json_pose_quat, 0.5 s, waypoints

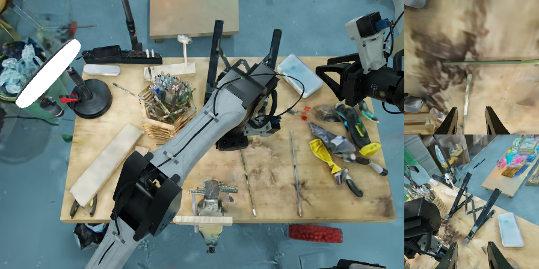R 404 -250 255, 67 55 -50, 53 -82 -19, 36. L 348 -56 49, 1 8 -100, -100 -5 -2, 34. Camera 65 22 816, 37 -3 -93, -8 -100 0
{"right": {"position": [0.404, -0.250, 0.255], "rotation": [0.220, -0.844, -0.199, -0.447], "gripper": 0.036}, "left": {"position": [0.348, -0.056, 0.049], "rotation": [0.035, -0.724, 0.689, 0.024], "gripper": 0.034}}

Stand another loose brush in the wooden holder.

{"right": {"rotation": [0.219, -0.844, -0.198, -0.448], "gripper": 0.035}, "left": {"position": [0.353, -0.055, 0.019], "rotation": [0.022, -0.726, 0.687, 0.022]}}
